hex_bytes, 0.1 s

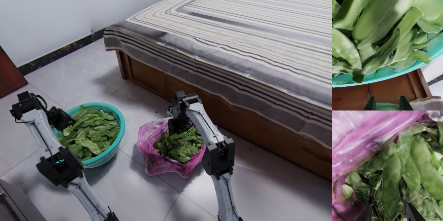R 37 730 494, -30 95 -1, 89 28 36, 42. L -457 638 509, 21 81 54, -77 -20 60, 30. Camera 890, 0 75 67, 100 0 0

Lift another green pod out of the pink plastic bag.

7FE8058018008008008E47FA7FD800800800800B45
